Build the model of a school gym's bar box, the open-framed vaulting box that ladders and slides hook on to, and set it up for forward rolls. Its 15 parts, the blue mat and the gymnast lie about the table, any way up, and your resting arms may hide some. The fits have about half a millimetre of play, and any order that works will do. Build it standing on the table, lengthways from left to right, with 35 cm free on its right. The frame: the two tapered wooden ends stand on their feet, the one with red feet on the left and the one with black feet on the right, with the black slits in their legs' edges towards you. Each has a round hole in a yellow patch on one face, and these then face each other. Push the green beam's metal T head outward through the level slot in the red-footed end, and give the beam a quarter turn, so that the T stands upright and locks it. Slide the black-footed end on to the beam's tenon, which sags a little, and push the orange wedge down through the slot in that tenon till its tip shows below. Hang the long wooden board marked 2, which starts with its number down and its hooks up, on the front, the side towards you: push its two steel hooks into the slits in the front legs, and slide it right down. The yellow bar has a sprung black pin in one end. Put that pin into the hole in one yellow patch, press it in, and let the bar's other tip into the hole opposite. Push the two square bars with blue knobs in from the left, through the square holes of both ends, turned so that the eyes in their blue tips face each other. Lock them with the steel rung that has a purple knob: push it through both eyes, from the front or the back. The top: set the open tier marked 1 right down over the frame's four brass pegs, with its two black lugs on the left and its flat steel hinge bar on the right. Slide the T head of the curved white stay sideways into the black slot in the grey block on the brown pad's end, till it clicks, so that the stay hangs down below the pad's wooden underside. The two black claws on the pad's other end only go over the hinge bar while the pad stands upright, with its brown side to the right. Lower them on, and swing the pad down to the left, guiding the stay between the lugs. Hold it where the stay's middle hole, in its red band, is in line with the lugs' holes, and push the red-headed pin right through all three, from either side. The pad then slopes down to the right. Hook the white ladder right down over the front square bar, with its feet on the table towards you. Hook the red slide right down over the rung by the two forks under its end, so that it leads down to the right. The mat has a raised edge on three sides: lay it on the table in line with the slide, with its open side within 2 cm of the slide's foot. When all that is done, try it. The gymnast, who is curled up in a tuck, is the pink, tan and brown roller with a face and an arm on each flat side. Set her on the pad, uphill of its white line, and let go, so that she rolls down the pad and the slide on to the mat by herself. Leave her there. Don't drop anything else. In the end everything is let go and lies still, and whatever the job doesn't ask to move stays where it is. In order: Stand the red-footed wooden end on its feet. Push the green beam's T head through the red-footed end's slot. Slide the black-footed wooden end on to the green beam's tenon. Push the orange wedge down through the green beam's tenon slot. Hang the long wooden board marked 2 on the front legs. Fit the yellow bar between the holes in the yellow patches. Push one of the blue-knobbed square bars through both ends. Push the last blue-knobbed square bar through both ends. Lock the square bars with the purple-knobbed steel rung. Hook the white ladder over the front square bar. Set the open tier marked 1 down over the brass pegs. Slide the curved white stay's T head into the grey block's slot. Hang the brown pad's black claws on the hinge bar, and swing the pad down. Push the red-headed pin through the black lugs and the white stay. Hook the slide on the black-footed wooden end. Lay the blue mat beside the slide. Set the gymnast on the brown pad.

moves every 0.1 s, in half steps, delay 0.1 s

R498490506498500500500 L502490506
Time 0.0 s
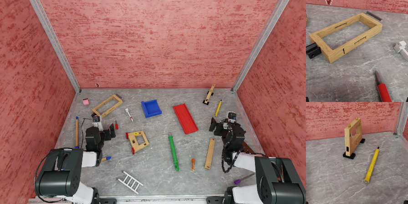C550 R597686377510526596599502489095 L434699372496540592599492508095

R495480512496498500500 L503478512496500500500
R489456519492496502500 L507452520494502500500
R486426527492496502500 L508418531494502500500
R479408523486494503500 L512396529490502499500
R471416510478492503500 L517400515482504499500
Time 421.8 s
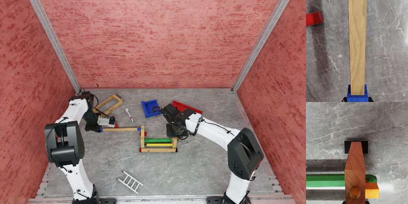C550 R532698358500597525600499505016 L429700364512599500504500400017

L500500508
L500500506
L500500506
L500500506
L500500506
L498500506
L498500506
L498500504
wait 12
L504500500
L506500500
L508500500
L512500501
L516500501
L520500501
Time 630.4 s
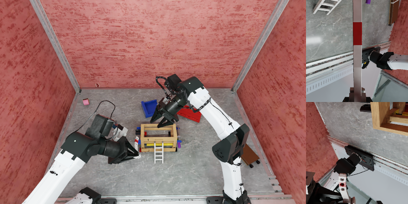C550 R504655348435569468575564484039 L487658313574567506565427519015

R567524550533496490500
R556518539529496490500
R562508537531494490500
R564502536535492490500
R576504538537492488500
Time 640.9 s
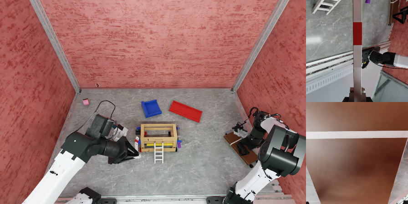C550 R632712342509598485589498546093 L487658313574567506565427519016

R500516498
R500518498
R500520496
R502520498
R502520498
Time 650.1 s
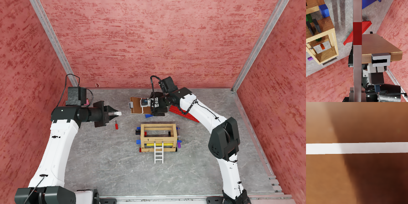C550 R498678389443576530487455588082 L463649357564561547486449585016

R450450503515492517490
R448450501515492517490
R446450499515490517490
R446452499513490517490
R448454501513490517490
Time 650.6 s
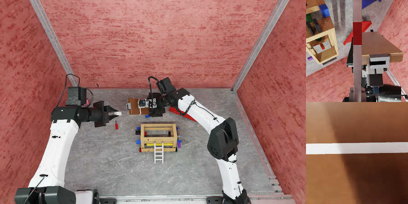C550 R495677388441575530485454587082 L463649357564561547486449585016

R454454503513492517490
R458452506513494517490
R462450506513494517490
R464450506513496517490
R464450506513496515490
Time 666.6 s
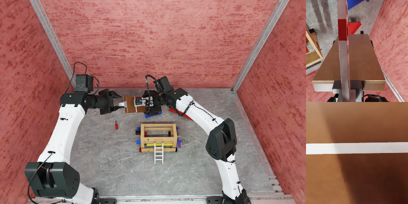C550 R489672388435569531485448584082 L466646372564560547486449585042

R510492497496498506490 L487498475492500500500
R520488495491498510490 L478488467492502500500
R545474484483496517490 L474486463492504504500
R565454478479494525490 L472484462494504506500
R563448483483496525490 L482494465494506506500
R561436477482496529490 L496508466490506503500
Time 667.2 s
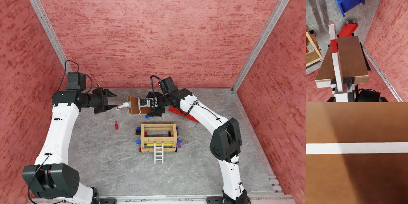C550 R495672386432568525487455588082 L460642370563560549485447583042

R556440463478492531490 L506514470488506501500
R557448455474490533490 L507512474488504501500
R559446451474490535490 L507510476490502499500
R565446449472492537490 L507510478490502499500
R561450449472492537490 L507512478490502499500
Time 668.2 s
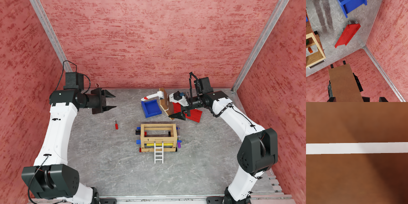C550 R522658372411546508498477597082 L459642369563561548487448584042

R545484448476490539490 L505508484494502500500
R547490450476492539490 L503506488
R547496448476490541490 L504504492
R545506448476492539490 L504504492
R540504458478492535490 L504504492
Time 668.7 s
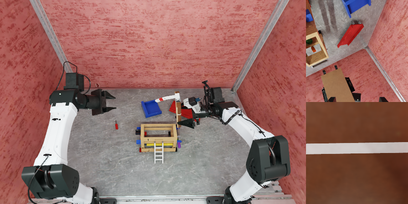C550 R532660362404528503500492600082 L459643367563563546488450586042

R522492473486492527490 L496516496499506510500
R511482483493492520490 L490530501503510520500
R505482488495494514490 L485554511506516532500
R505484490493496512490 L483574523508518542500
R504490492493496510490 L482592531507522550500
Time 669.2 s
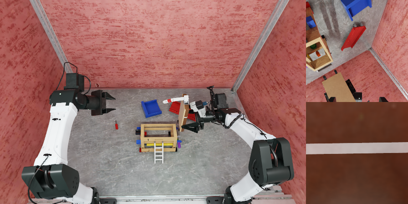C550 R535661359402519500499496600082 L459645367561565545496446584042

R504494492492496508490 L480602533507524552500
R506496492492496508490 L476598535509526555500
R506496492492496508490 L472592535511528555500
R506496492492496508490 L472588533511528555500
R506496492492496508490 L472588531509530555500
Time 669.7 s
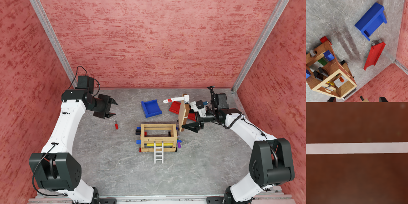C550 R535660359402518500499495600082 L457659371548579539526445580042

R504496492492496508490 L472588529507532554500
R506496492490496507490 L473586527507532554500
R506496492492496508490 L473586525505534554500
R506496492492496508490 L471584520505534554500
R506496492492496508490 L471580520505534554500
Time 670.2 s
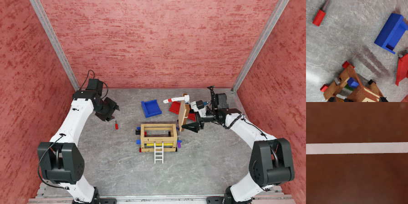C550 R535660359402518500499495600082 L455672374533588533556453568042

R506498494490496505490 L469580516503536554500
R506498494490498505490 L469576516501536554500
R506496494490498505490 L469574516499536554500
R506496496492498508490 L469570514499536552500
R506496496492498508490 L469564510497532548500
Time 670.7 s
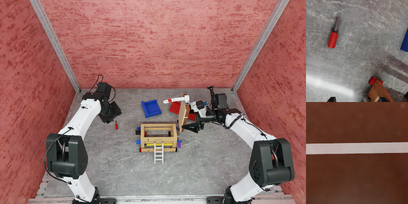C550 R535660359402518500499496600082 L453684375517594529580470551042

R506496496492498506490 L469554508498526540500
R506496494492496506490 L471546508498522536500
R506496492492496506490 L474542507496518532500
R506496494492498506490 L476542505496516530500
R506494496492498508490 L478542503494516530500
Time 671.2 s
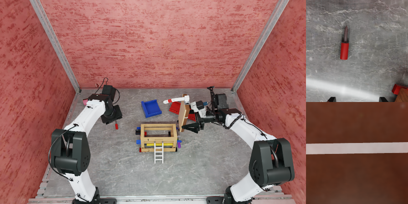C550 R535660359402518500499496600082 L451689376506596527591483538042

R504494498492498508490 L480536503495510524500
R506494496492498508490 L480534503497510524500
R506496494492496506490 L480534503497510524500
R506498492492496506490 L482532503497508522500
R506498492492496506490 L484528501497504518500
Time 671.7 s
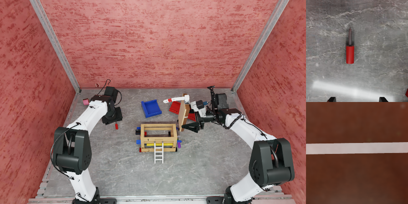C550 R535660359402518500499496600082 L450693376500597526595492529042

R506494496492498508490 L484524501495502516500
R506494496492498508490 L484522501495500514500
R506494496492498508490 L484522501495498514500
R506496494492498506490 L486520501497498512500
R506496494492496506490 L486518501497498512500
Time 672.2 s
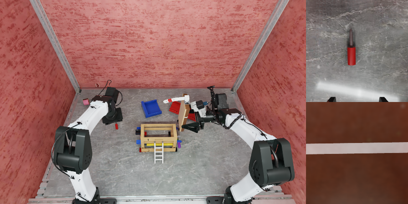C550 R535660359402518500499495600082 L450694376498597526596494527042

R506496492492496506490 L486518501497498512500
R506496494492498506490 L486518501497498512500
R506494496492498508490 L486518501497498512500
R504494496492498508490 L486518501497498512500
R506494496492498508490 L486518501497498512500
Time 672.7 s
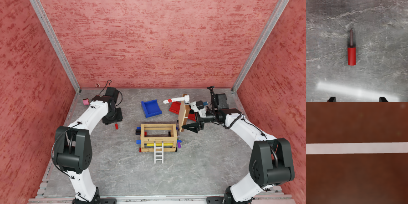C550 R535660359402518500499496600082 L450694376498597526596495527042

R506496494492496506490 L488516499497498510500
R506496492492496506490 L492512500498498508500
R506496492492496506490 L494506498
R506494496492498508490 L496504500
R504492498492498508490 L498504500
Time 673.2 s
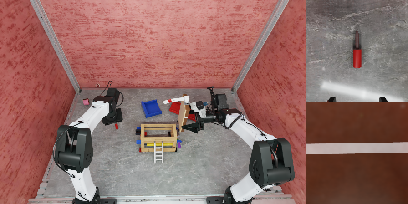C550 R535660358402518500499496600082 L448696376493597525596500527042

R504494498492498508490
R506496494492496506490
R506496492492496506490
R506496492492496506490
R506494496492498508490
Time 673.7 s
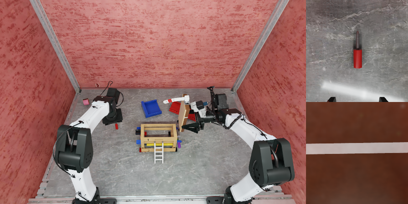C550 R535660359402518500499496600082 L448696377493597525596500527042

R504494498492498508490
R506494498494498508490
R506496494492496506490
R506496492492496506490
R506496492492496506490
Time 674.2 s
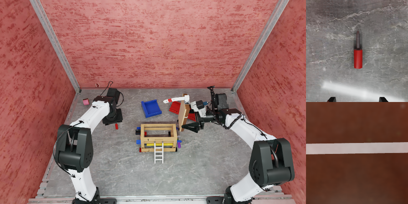C550 R535660359402518500499496600082 L448696377493597525596500527042

R506494496492498508490
R504494498492498508490
R504494498492498508490
R506496494492496506490
R506496492492496506490
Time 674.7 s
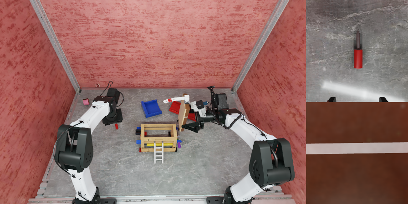C550 R535660359402518500499495600082 L448696376493597525596500527042

R506496492492496506490
R506494496492498508490
R504494496492498508490
R504494496492498508490
R506496494492496506490
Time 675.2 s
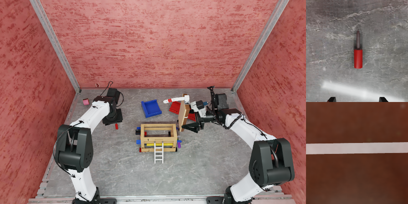C550 R535660359402518500499495600082 L448696376493597525596500527042

R506496492492496506490
R506494492492496506490
R506494496492498506490
R506492498492498508490 L498526506500500498505
R504492498494498508490 L495552512500500498505
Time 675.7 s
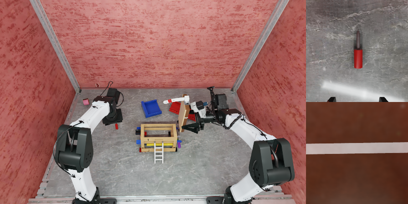C550 R535661358402518500499496600082 L448696377493597525596500527043

R506492498494498508490 L493572518
R506494496494496506490 L495572522
R506496492492496506490 L497548526
R506496492492496506490 L494532528508500498500
R506494496492498508490 L495524526508500498500
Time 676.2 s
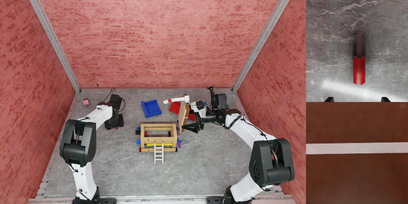C550 R535660359402518500499496600082 L448709377492597521596502528046

R506492498492498508490 L495520520506500498500
R506492498492498508490 L493522516
R504494494492496506490 L491518514
R506494494492496506490 L491516514
R506494494492496506490 L491510510
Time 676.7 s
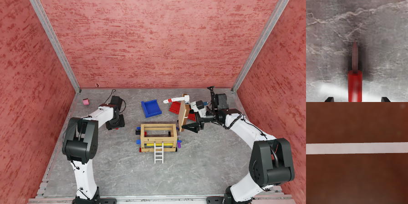C550 R535660359402518500499496600082 L448714380492597524596501528046

R504492496492498508490 L492510508
R504492498494498508490 L492512508
R506492498494498508490 L492516508
R506496494492496506490 L492516508
R506496494492496506490 L492510506
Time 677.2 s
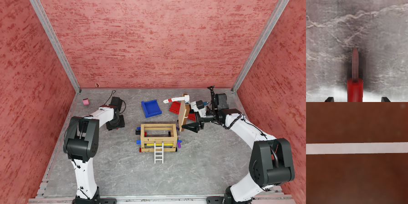C550 R535660359402518500499495600082 L448717381492597524596500528046

R506496494492496506490 L492504506
R506494496492498508490 L494500506
R504492498492498508490 L494500504
R504492498494498508490 L494500504
R506494496492498506490 L494500504
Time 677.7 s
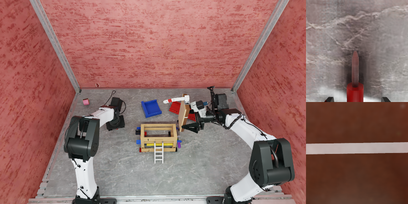C550 R535660359402518500499496600082 L448718381492597525596500528046

R506496494492496506490 L494500504
R506496492492496506490 L494500504
R506496494492496506490 L494498504
R506494496492498506490 L494498504
R506492498492498508490
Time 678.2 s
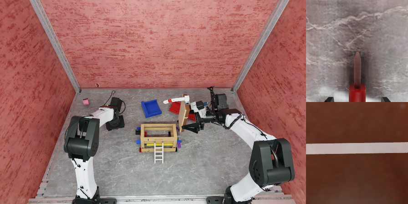C550 R535660358402518500499496600082 L447718381492597524596501528046

R504492498492498508490
R504494498494498508490
R506494496494496506490
R506496494492496506490
R506496492492496506490
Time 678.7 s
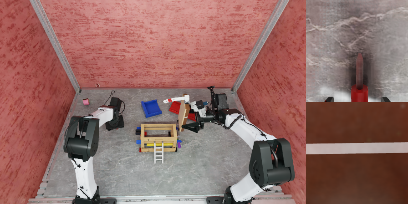C550 R535660359402518500499496600082 L447718381492597524596501528046

R506494496492498506490 L504498502
R504494496492498508490 L504498502
R504494498492498508490 L504498502
R506494496492498506490
R506496494492496506490
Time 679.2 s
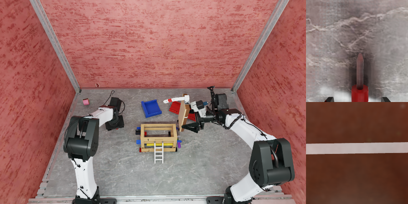C550 R535660359402518500499496600082 L447718381492597524596501528046

R506496494492496506490
R506494494492496506490
R504494496494498508490
R504492498494498508490
R504494498494498508490
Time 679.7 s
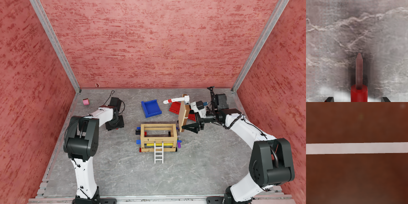C550 R535660359402518500499496600082 L447718381493597524596500528046

R506494496492496506490
R506496494492496506490
R506496494492496506490
R506494496492498506490
R506494498492498508490
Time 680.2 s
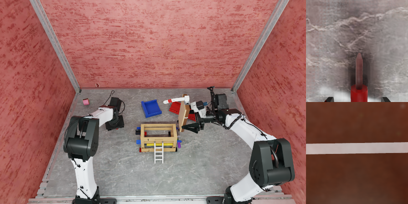C550 R535660359402518500499496600082 L447718381493597524596500528046

R504494498492498508490
R504494496492498506490
R506496494492496506490
R506496494492496506490
R506496494492496506490
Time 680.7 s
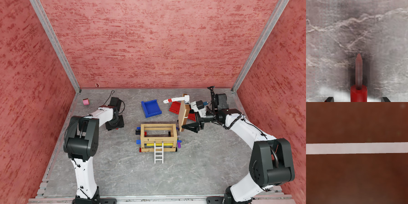C550 R535660359402518500499496600082 L447718381493597525596500528046

R504494496492498506490
R504492498492498508490
R504492498492498508490
R506494498494498506490
R506496494492496506490
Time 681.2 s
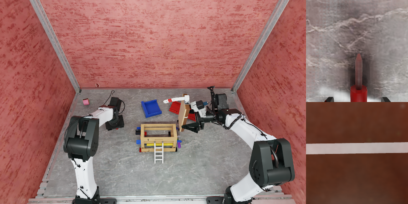C550 R535660359402518500499496600082 L447718381493597525596500528046

R506496494492496506490
R506496494492496506490
R504494498492498506490
R504492498494498508490
R504492500494498508490
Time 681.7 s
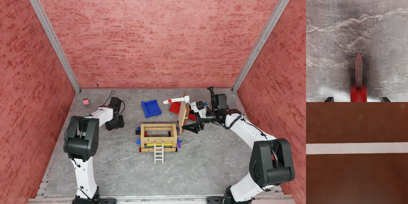C550 R535660358402518499499496600082 L447718381493597525596500528046

R506494498494498506490
R506496494492496506490
R506496494492496506490
R506496494492496506490
R504494498492498506490
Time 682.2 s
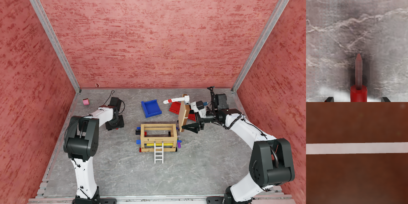C550 R535660358402518500499496600082 L447718381493597525596500528046

R504492498492498508490
R504492498492498508490
R506494498494498506490
R506496496492496506490
R506496494492496506490
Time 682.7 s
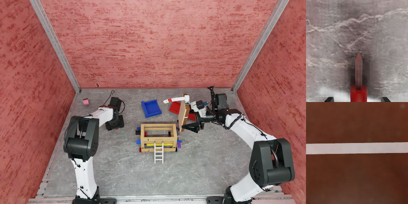C550 R535660359402518500499496600082 L447718381493597525596500528046

R506496496492498506490
R504494498492498508490
R504494498492498508490
R506496496492498506490
R506498494492496506490 L498500500500500500460
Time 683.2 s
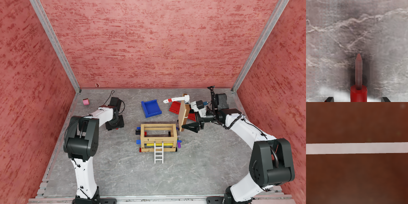C550 R535660359402517500499495600082 L447718381493597525596500528046

R506498492492496506490 L498500500500500500460
R506496494492496506490 L500500500500500500474
R506496496492498506490 L500500500500500500487
R504494498492498508490 L500500500500500500487
R504494498492498508490 L500500500500500500487
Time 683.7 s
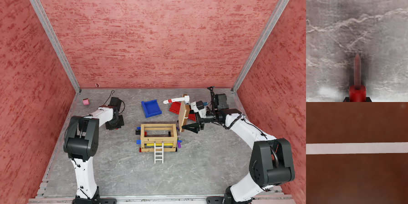C550 R535660358402518500499496600082 L447718381493597525596500528014

R506494496492498506490
R506498494492496506490
R506498492492496506490
R506496494492496506490
R504494496492498506490
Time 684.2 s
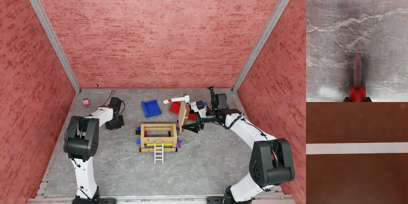C550 R535660359402518500499496600082 L447718381493597525596500528014

R504494498492498508490
R506494498492498508490
R506496496492498506490
R506498494492496506490
R506498494492496506490
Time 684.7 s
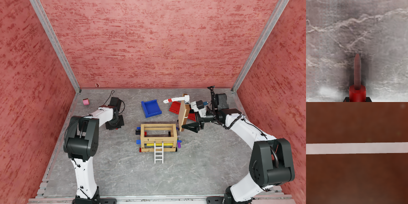C550 R535660359402518500499495600082 L447718381493597525596500528014

R506496494492496506490
R506496496492498506490
R504494498492498508490
R504494498492498508490
R504494498492498506490
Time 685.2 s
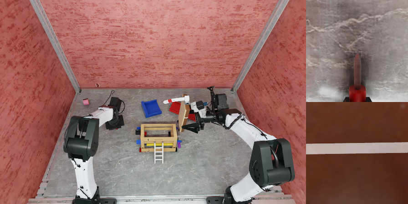C550 R535660359402518500499495600082 L447718381493597525596500528014

R506496494492496506490
R506498494490496505490
R506496494492496506490
R504494496492498508490
R504494498492498508490
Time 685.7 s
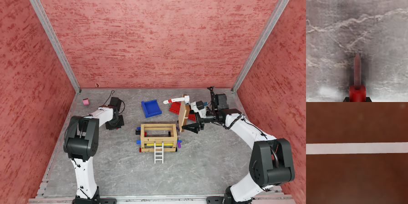C550 R535660358402518500499496600082 L447718381493597525596500528014

R504494498492498508490
R506496496492496506490
R506496494492496506490
R506496494492496506490
R506494496492498506490
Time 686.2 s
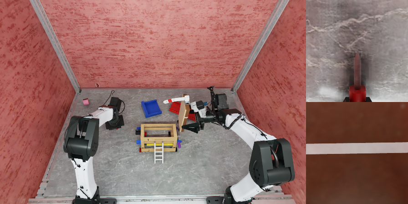C550 R535660359402518500499496600082 L447718381493597525596500528014

R504494498492498508490
R506494498492498508490
R504494498492498506490
R506496494492496506490
R506496494492496506490
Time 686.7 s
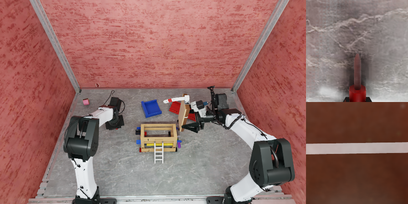C550 R535660359402518500499495600082 L447718381493597525596500528014

R506496494492496506490
R506494498492498506490
R504494498492498508490
R504492500492498508490
R504494498494498508490
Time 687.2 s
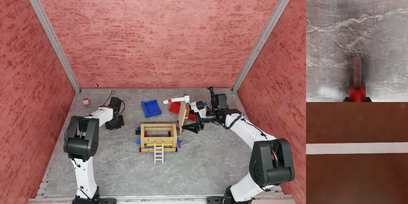C550 R535660359402518500499496600082 L447718381493597525596500528014

R506496496492496506490
R506498494492496506490
R506498494492496506490
R506496496492498506490
R504494498492498508490
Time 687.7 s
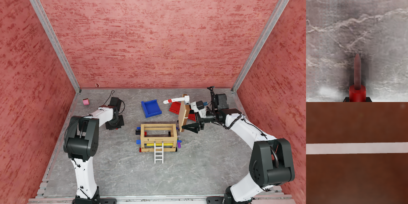C550 R535660358402518500499496600082 L447718381493597525596500528014

R504494498492498508490
R504496496492498506490
R506498494492496506490
R506498492490496505490
R506498494490496505490 L500492500
